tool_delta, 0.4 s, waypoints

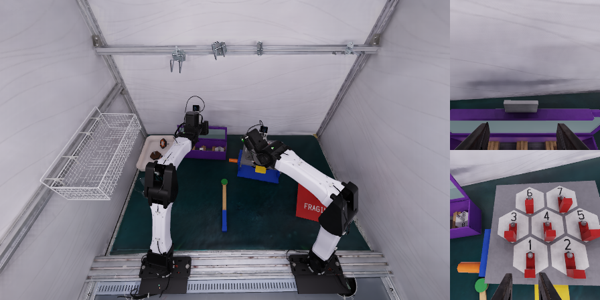R 144 633 541, 9 69 72, 97 10 -21, 25. L -139 655 762, 8 43 90, 100 -1 -8, 59. Camera 887, 0 75 66, 100 0 0

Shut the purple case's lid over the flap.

R500500500500500500499 L492501520500491501503
